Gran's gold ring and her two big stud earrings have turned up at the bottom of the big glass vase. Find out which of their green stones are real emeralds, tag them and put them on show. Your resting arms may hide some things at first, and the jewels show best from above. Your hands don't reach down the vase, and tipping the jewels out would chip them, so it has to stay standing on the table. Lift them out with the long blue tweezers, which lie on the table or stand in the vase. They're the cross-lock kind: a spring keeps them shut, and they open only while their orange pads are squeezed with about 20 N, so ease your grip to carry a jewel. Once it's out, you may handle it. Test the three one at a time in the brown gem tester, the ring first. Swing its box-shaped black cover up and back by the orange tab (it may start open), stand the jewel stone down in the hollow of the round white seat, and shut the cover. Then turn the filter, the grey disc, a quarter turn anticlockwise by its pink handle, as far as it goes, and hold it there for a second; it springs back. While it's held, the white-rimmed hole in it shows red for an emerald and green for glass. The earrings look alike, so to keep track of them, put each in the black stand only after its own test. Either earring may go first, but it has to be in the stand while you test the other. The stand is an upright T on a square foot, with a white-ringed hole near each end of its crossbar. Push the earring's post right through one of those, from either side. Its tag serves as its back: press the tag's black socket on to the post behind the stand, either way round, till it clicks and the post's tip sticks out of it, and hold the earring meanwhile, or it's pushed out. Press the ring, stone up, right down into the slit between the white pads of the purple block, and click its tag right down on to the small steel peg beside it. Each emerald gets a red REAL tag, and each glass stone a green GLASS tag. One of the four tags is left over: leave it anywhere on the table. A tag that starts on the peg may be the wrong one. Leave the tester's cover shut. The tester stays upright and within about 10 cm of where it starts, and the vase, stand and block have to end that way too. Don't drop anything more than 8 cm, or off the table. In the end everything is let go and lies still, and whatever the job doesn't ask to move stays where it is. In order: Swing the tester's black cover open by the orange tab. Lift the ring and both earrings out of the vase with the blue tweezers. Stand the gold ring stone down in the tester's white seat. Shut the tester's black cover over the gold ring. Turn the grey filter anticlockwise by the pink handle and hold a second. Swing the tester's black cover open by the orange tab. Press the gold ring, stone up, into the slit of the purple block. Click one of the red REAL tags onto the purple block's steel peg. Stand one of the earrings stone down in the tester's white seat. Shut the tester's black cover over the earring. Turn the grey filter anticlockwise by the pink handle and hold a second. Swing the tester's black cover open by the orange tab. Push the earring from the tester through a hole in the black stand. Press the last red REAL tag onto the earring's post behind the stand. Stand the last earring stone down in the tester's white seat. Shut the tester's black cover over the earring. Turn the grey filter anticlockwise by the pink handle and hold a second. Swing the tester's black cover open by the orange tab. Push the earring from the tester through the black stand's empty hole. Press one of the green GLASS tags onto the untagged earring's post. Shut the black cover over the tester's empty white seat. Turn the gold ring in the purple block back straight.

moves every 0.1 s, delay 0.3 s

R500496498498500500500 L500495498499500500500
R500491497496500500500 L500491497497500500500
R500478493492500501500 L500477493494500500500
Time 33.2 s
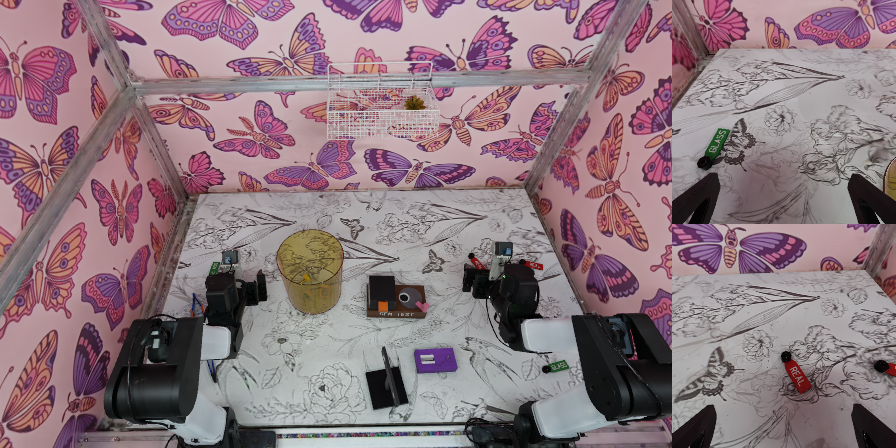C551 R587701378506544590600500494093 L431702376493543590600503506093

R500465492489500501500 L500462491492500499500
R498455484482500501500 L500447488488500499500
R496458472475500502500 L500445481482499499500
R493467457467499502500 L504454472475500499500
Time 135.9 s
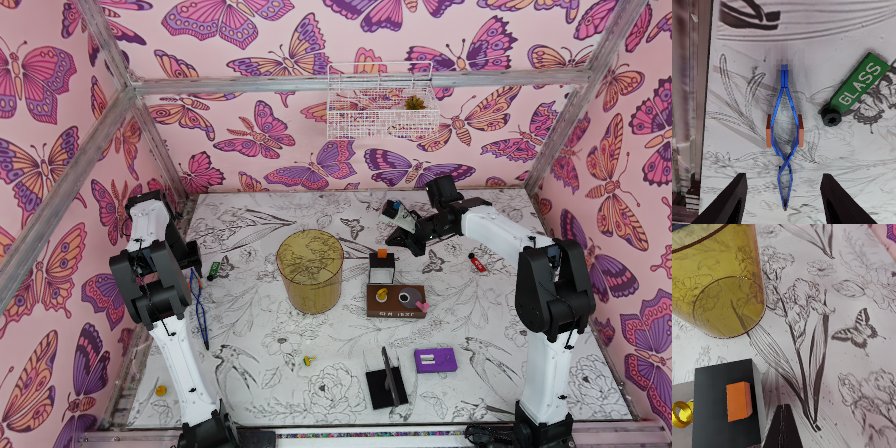C551 R525691390429568517524501597000 L395710375508598484593499537054

hold
hold
hold
hold
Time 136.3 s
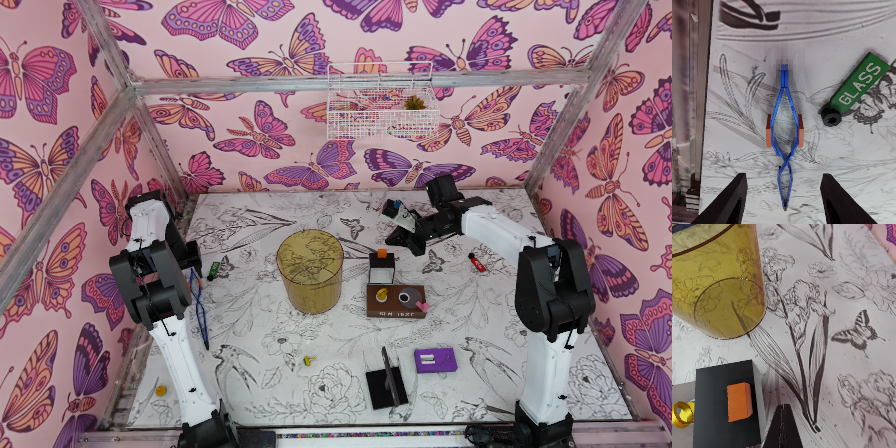C551 R524691390428568517523501597000 L395710375508598484593499537054

R497503501
R494506501
R489510501
R484513501
R486508498
R487504492
R492498485
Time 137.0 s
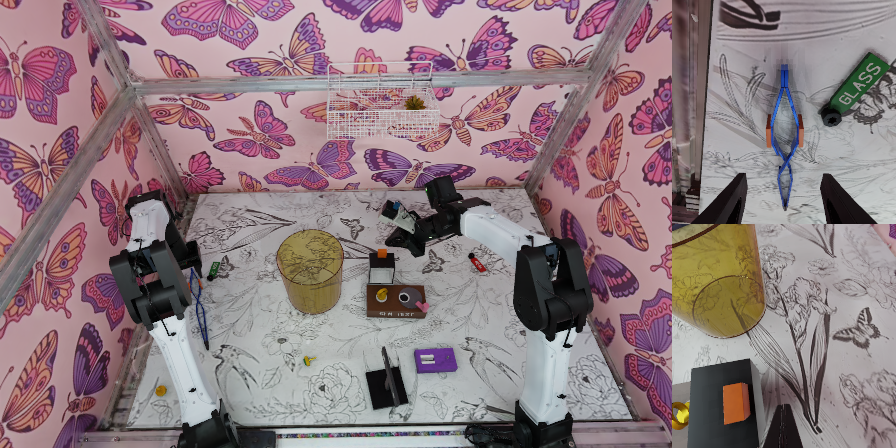C551 R524693391428568516524502597000 L395710375508598484593499537054

R496491479
R497481474
R496476467
R495479463
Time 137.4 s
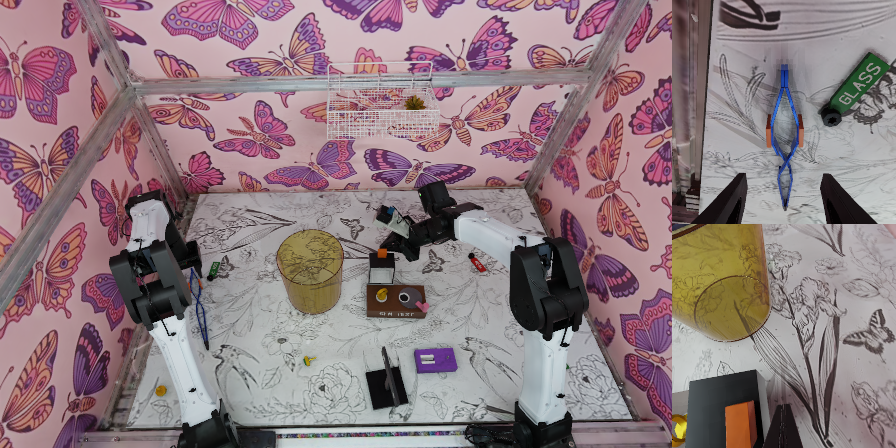C551 R521696389428568515523503597000 L395710375508598484593499537054

R495484461
R495489461
R496493461
R496498462
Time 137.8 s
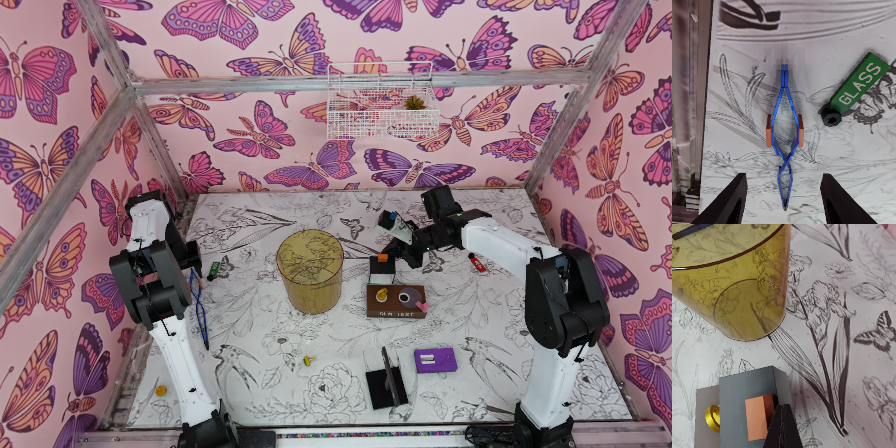C551 R521690380428568516523502597000 L395710375508598484593499537054

R496502463
R497507466
R497510468
R497514472503502500500
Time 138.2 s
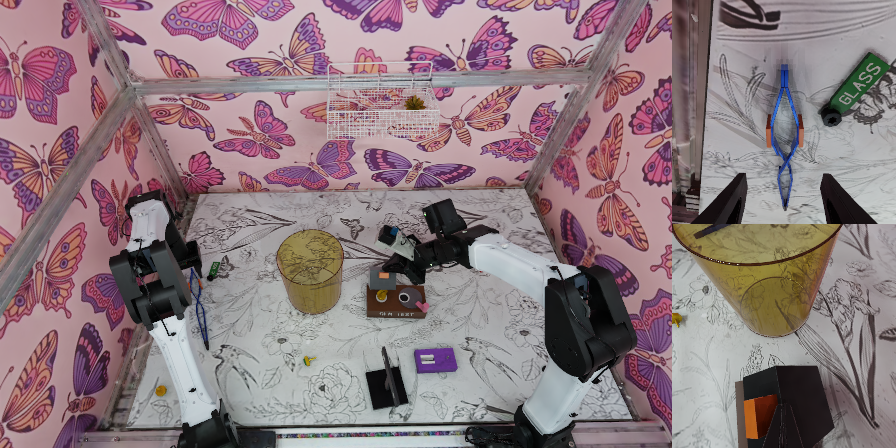C551 R521690368428568515522503597000 L395710375508598484593499537054

R498516476503503500500
R498515482503503501500
R498513486504503501500
R498506493505503501500
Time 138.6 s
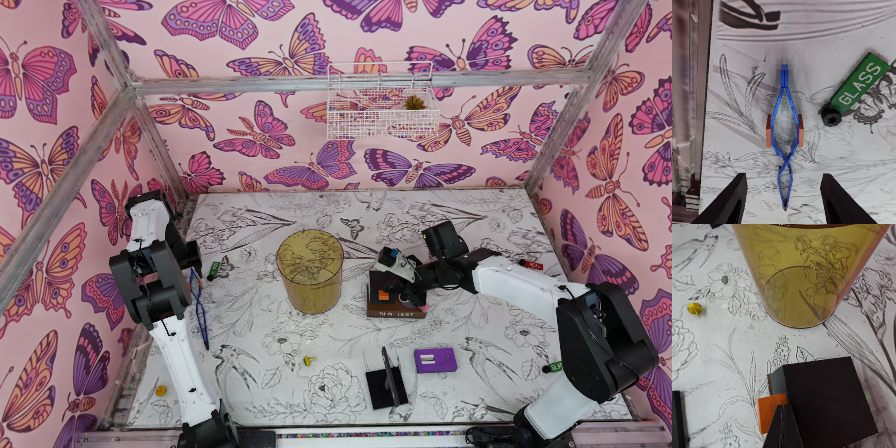C551 R520696355428569513522504598000 L395710375508598484593499537054

R498501496505503501500
R501489498504502500500
R504481497504502499500
R506476496503502499500
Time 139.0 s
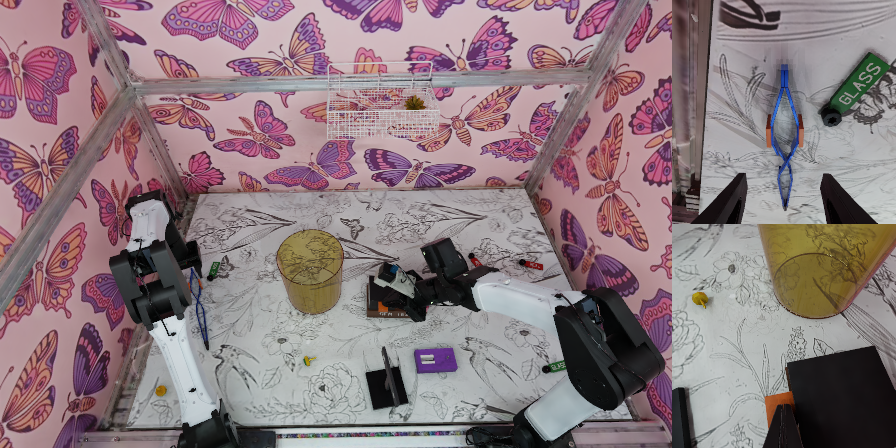C551 R520700351428568513522505597000 L395710375508598484593499537054

R507473498504502499500
R505479500503502499500
R503487500503501499500
R502493500
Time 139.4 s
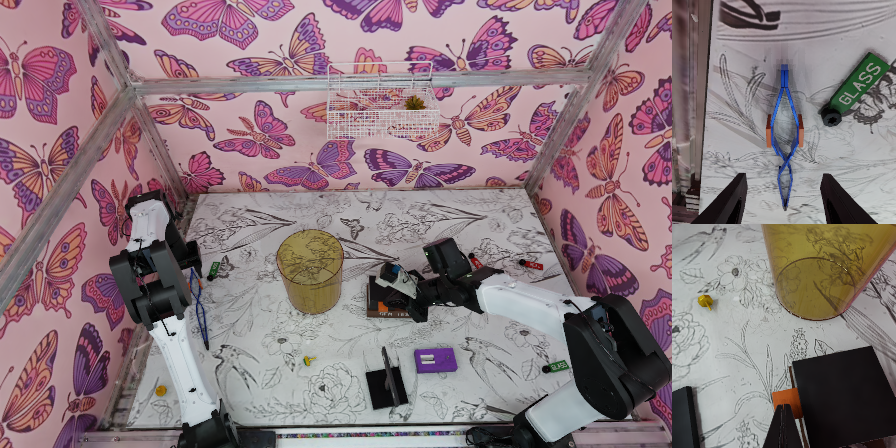C551 R521697350428568514522504597000 L395710375508598484593499537054

R502494501503501499500
R502493502503501500500
R501493502504501500500
R501493502504501500500
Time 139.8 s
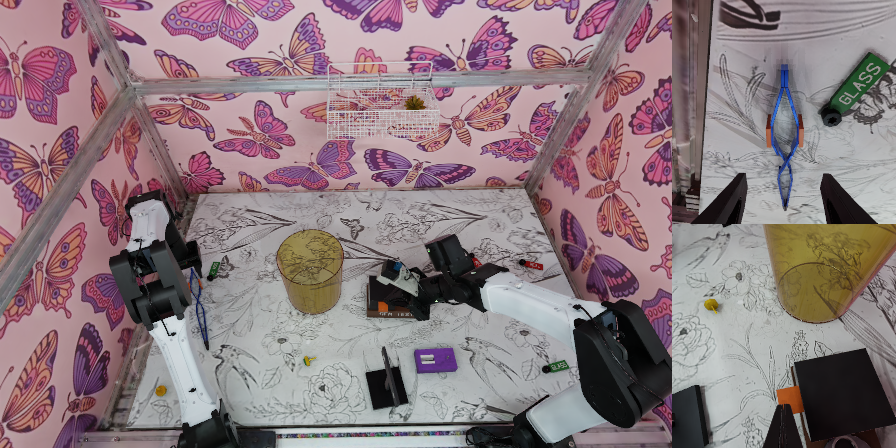C551 R521694350428568514522504597000 L395710375508598484593499537054

R501495502503501500500
R501498502
hold
hold
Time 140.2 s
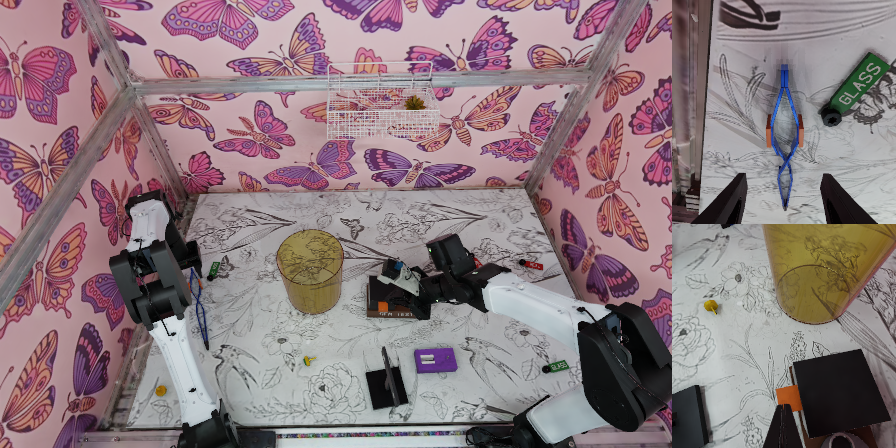C551 R521692350428567516523502597000 L395710375508598484593499537054

hold
R500501500500502500510
R501500500499504500510
R503499500498508499508
R505498498496513499500
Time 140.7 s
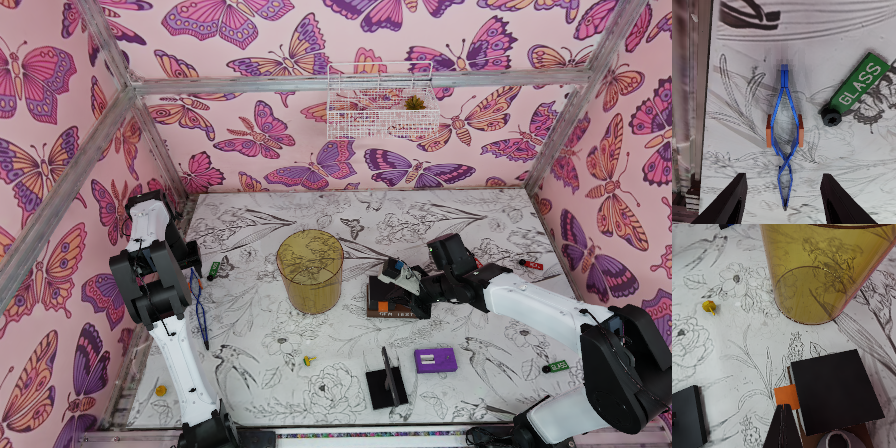C551 R521692350428568516523501597001 L395710375508598484593499537054

R507497498494518499500
R508497497493522498500
R509497498492525498500
R510498498491527498500
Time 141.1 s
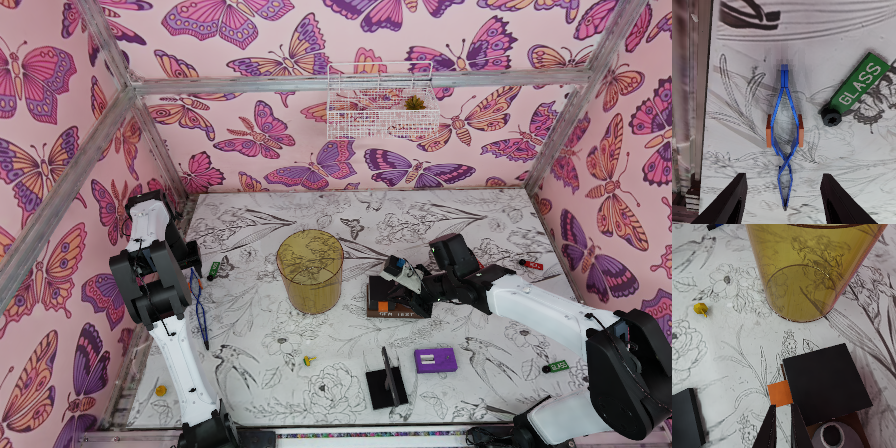C551 R523691351431569523533501594009 L395710375508598484593499537054

R512499499490529498500
R514501498489530497500
R515503497489530497500
R516503497489531497500
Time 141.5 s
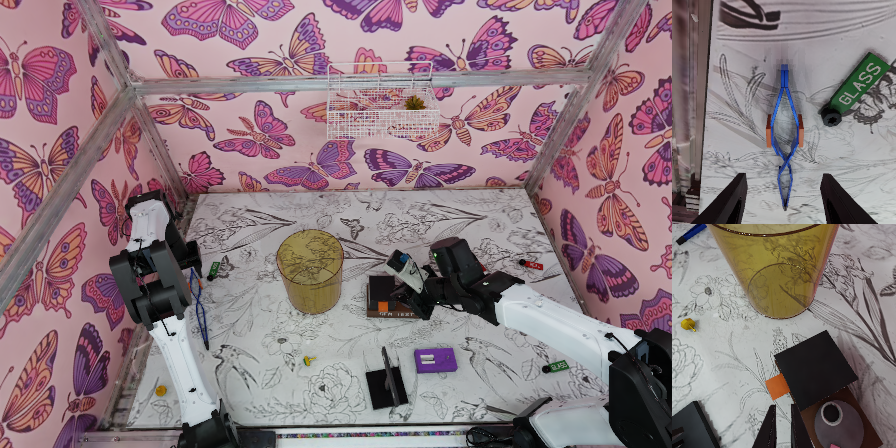C551 R525688351437570534550504586009 L395710375508598484593499537054

R516501498489531497500
R516498499490531497500
R515497501491531498500
R515497501493531498500
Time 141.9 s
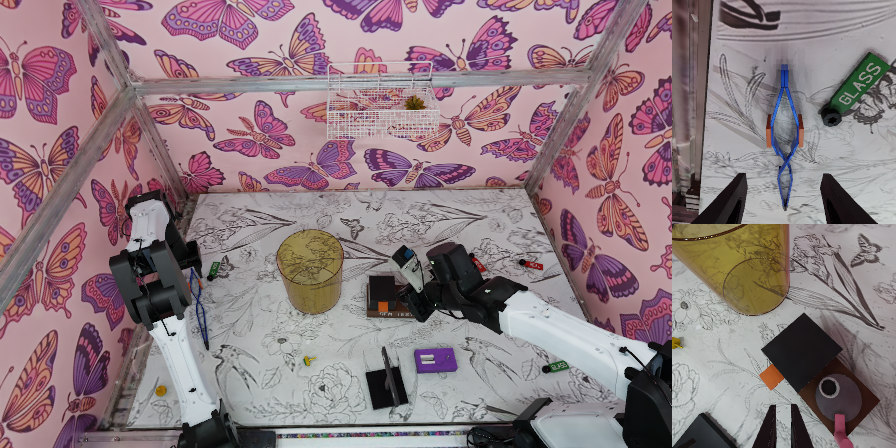C551 R528687350449575543571508570009 L395710375508598484593499537054

R516503500493531498500
R516508499492531497500
R516514500492531497500
R516519500492531496500
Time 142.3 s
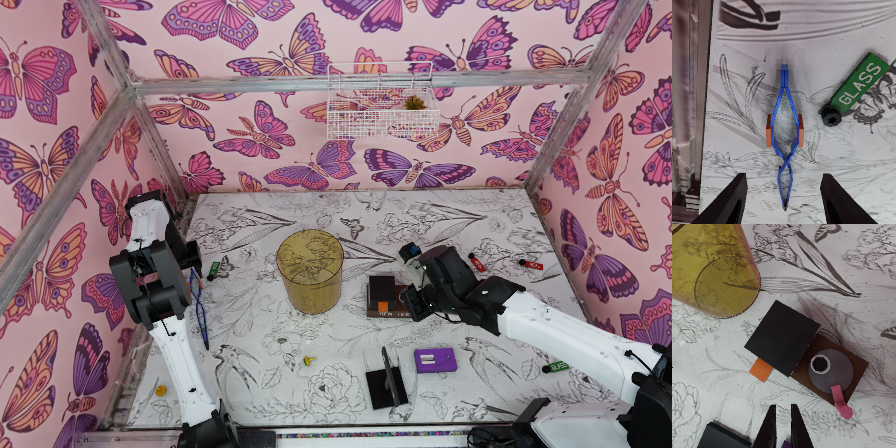C551 R531687350465580549589511545009 L395710375508598484593499537054

R517523500492531496500
R516523500493531496500
R516521500494531496500
R515520500495531496500
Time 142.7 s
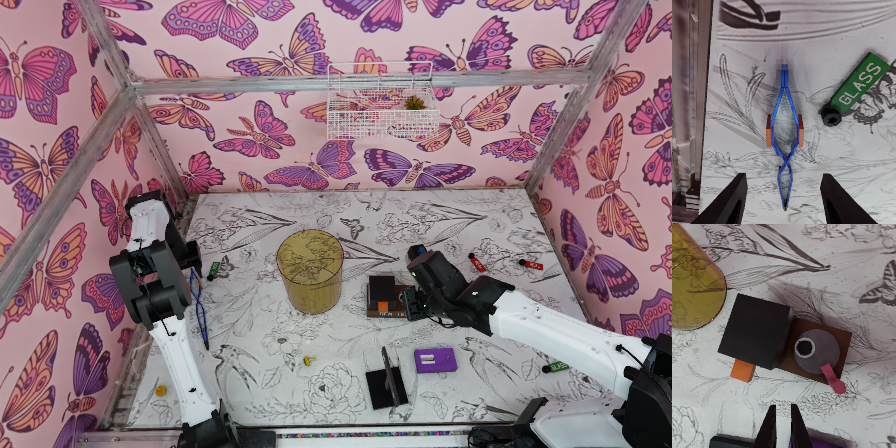C551 R534691349479584550597511523009 L395710375508598484593499537054

R516520499495531496500
R516520498495530496500
R513514498496523496500
R513512498497521496500
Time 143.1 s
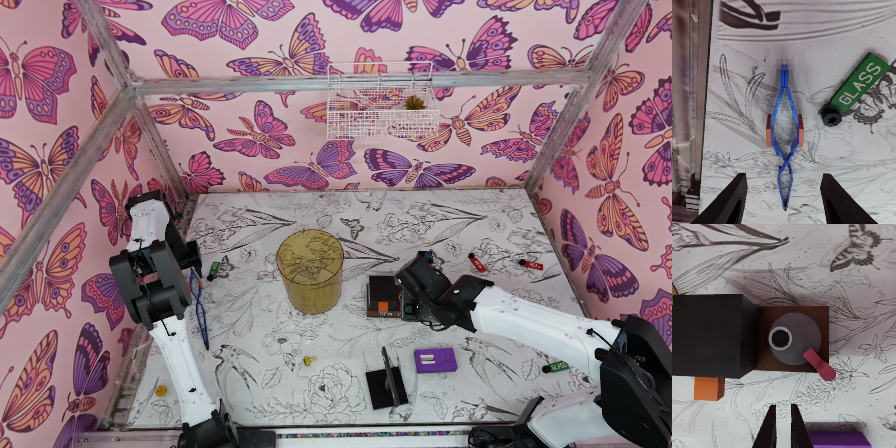C551 R538698349497589546599508492009 L395710375508598484593499537054

R512511498497519496500
R511512497497518496500
R511510497497514495500
R511509497498513495500
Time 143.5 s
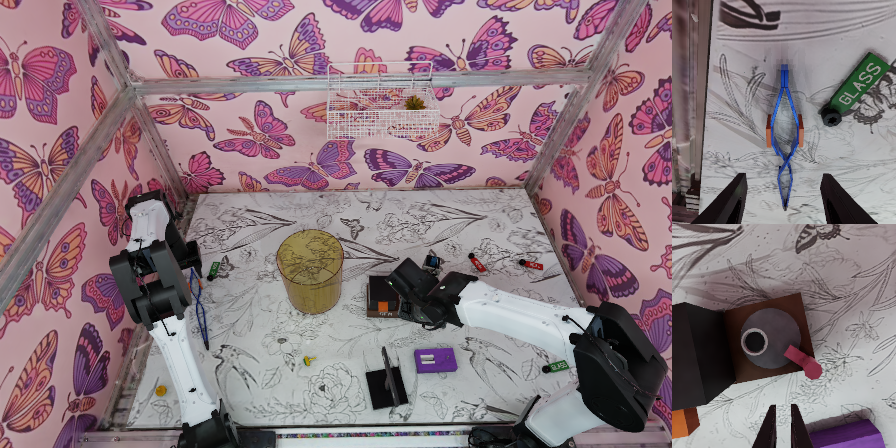C551 R540702349506590542596507473009 L395710375508598484593499537054

R510508498498513495500
R511510498497513495500
R510508498498510495500
R510506497498509494500
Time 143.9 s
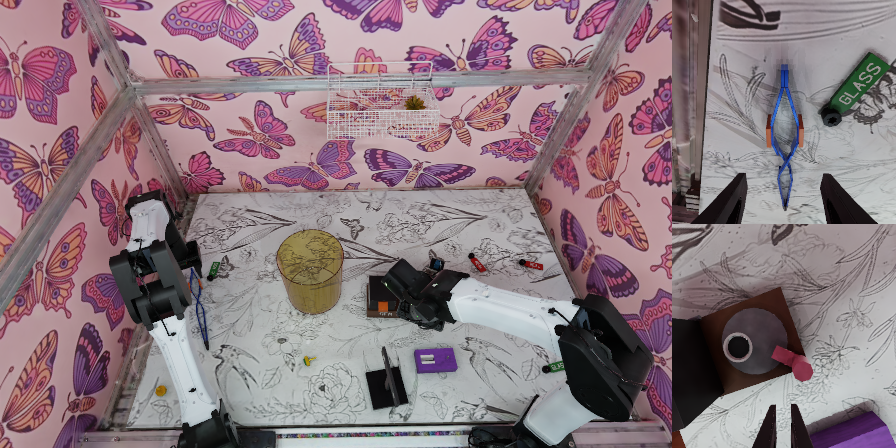C551 R542705348511592539592505461009 L395710375508598484593499537054

R510505497498508494500
R509505498499507494500
R510504498499505495500
R509503498500503495500
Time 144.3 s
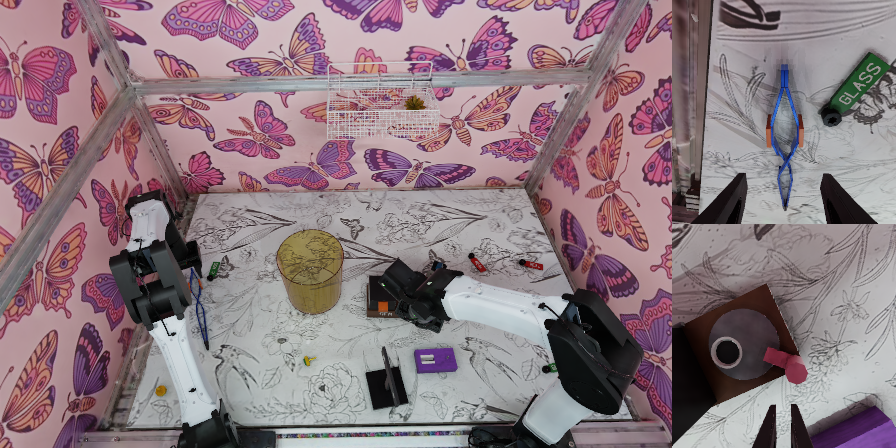C551 R542707348514592536589504454009 L395710375508598484593499537054

R508503498499503495500
R508503497499502494500
R509503497499502494500
R507502498499502495500
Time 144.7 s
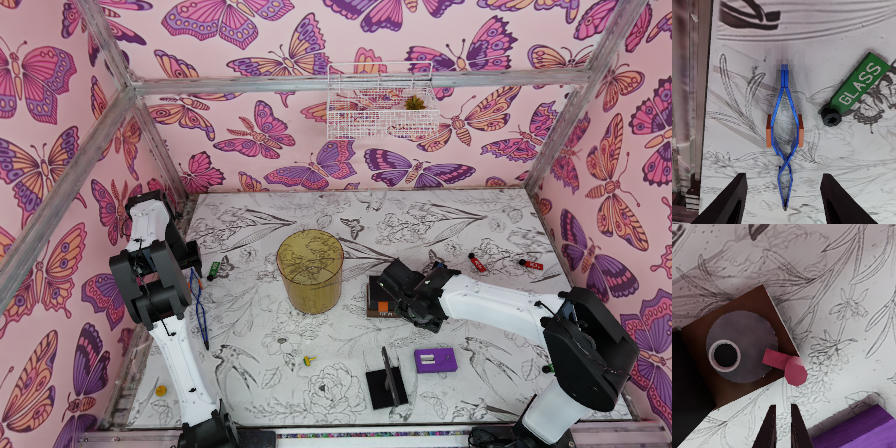C551 R542707348515592535587504452009 L395710375508598484593499537054

R505501499500501497500
R502500500
hold
hold
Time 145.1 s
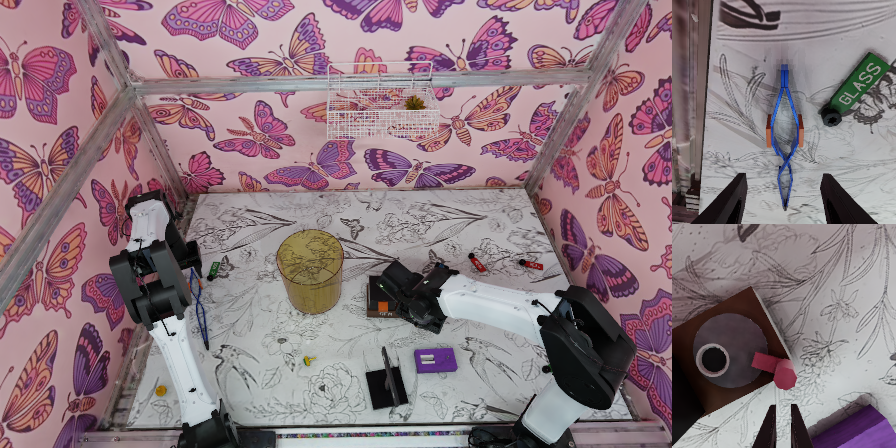C551 R544708348520592534586500450009 L395710375508598484593499537054

hold
hold
R501501502
R502503504
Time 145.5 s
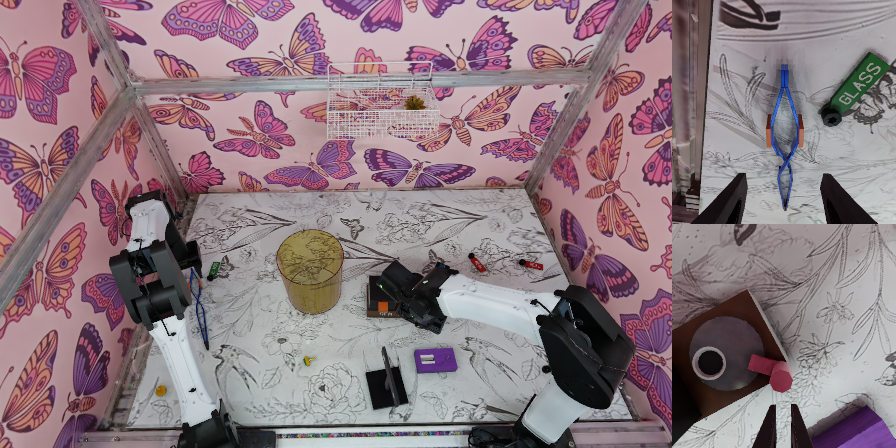C551 R544708348521592534586500450009 L395710375508598484593499537054

R504505508
R506507512
R509506515500493500500
R509504516500488500500
R508503516500483501500
R507502516500481501500
R504500517501478502500
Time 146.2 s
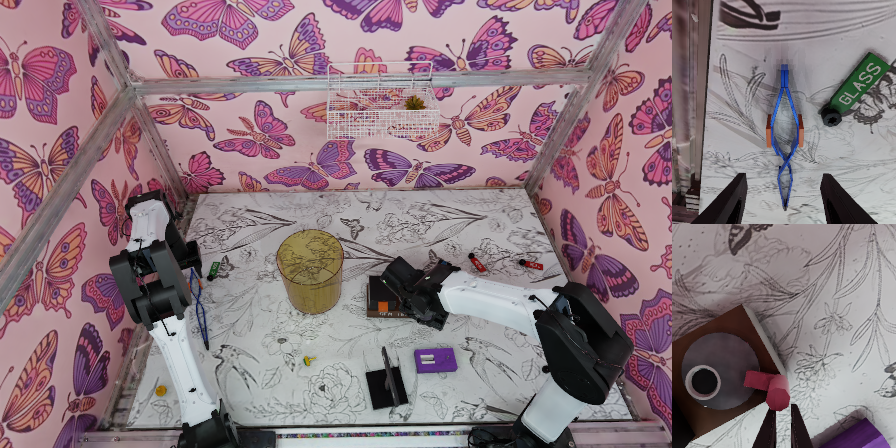C551 R547709351521592534587498450009 L395710375508598484593499537054

R500498519502476503500
R498497518502474504500
R496496518502472504500
R493496516502470504500
